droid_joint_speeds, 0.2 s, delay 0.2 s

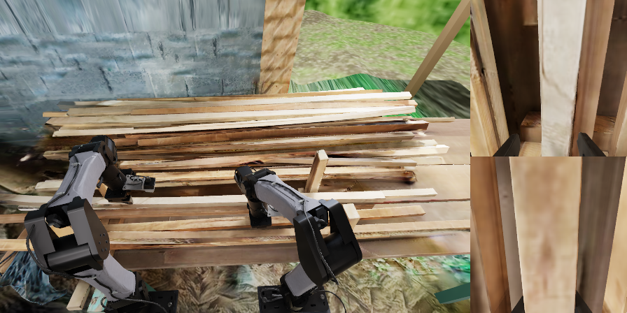R joints 24 87 58 -63 10 114, 225 -155 66, 2 -17 -99, -100 -1 -1, 32. L joints 15 94 81 -71 8 105, 311 294 137, 13 -9 -99, -99 1 -13, 53. Camera -122 -49 807, 66 -3 -75, -4 -100 0

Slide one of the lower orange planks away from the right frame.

[0.08, 0.06, 0.06, -0.02, 0.00, 0.09, 0.76, 0.00, 0.00, 0.00, 0.00, 0.00, 0.00, 0.43]
